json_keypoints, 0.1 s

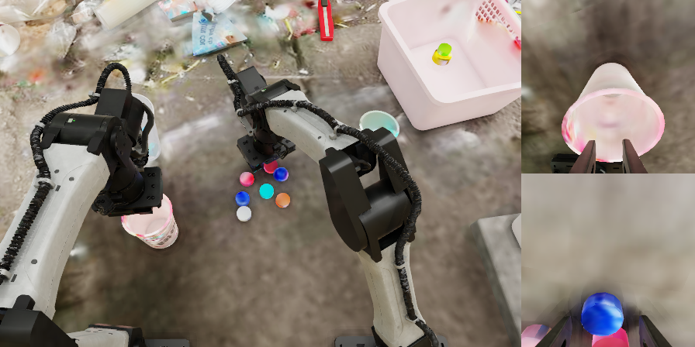R 397 -10 15, 10 5 -99, 50 -87 1, 54. L 240 205 144, 0 0 -100, 7 -100 0, 21. Camera -6 6 817, 41 -1 -91, -1 -100 0
{"right": {"points": [385.4, -16.0, 134.6, 378.4, 21.5, 15.0, 415.2, -42.2, 15.5]}, "left": {"points": [239.5, 205.1, 263.5, 241.5, 184.3, 143.6, 238.7, 225.4, 143.5]}}

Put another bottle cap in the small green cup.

{"right": {"points": [387.3, -12.0, 129.3, 383.6, 25.5, 10.0, 418.4, -36.0, 10.6]}, "left": {"points": [239.9, 205.0, 264.9, 242.2, 184.6, 145.0, 239.5, 225.3, 144.9]}}
